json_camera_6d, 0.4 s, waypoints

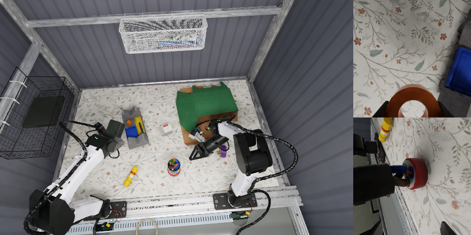R 83 199 911, -76 61 24, 40 14 90, 61. L -313 129 896, -29 10 95, 77 -56 30, 51. Camera 962, -1 -51 -86
{"right": {"position": [0.083, 0.199, 0.911], "rotation": [-0.518, -0.779, 0.353, 0.401, 0.143, 0.905], "gripper": 0.061}, "left": {"position": [-0.313, 0.129, 0.896], "rotation": [-0.562, -0.823, -0.084, 0.774, -0.559, 0.298], "gripper": 0.051}}

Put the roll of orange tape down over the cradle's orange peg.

{"right": {"position": [0.083, 0.199, 0.911], "rotation": [-0.515, -0.779, 0.359, 0.399, 0.153, 0.904], "gripper": 0.060}, "left": {"position": [-0.295, 0.057, 0.911], "rotation": [-0.311, -0.950, -0.041, 0.938, -0.313, 0.150], "gripper": 0.047}}
